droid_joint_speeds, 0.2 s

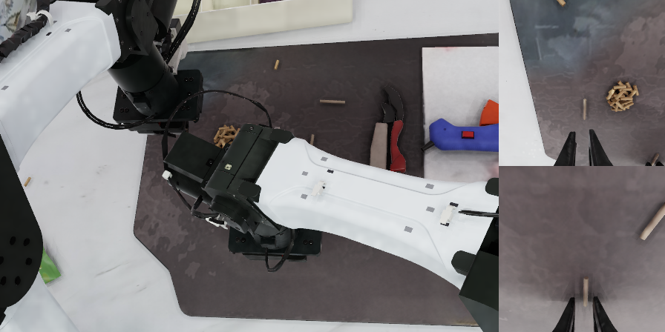R joints 64 136 113 -66 0 65, 202 111 20, 2 1 -100, -1 -100 -1, 19. L joints -8 108 80 -62 0 -9, 344 253 68, 1 -1 -100, 0 -100 1, 13. Camera 10 11 719, 39 20 -90, 7 -98 -18

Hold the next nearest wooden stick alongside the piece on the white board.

[0.00, -0.01, -0.01, 0.00, 0.00, 0.00, 0.78, 0.00, 0.00, -0.01, 0.00, 0.00, 0.00, 0.87]
